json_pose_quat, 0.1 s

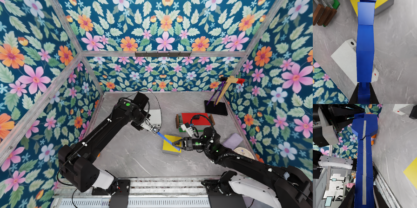R 180 -36 186, 7 98 -17, 29 -19 -94, 25. L 294 125 202, 23 -25 -94, -75 58 -33, 13. Camera -44 63 804, 63 0 -77, 0 -100 0
{"right": {"position": [0.180, -0.036, 0.186], "rotation": [0.631, -0.760, -0.092, -0.121], "gripper": 0.025}, "left": {"position": [0.294, 0.125, 0.202], "rotation": [0.048, -0.429, 0.887, -0.164], "gripper": 0.013}}

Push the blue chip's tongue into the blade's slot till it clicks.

{"right": {"rotation": [0.631, -0.761, -0.091, -0.121], "gripper": 0.000}, "left": {"position": [0.292, 0.122, 0.204], "rotation": [0.054, -0.424, 0.889, -0.163], "gripper": 0.008}}
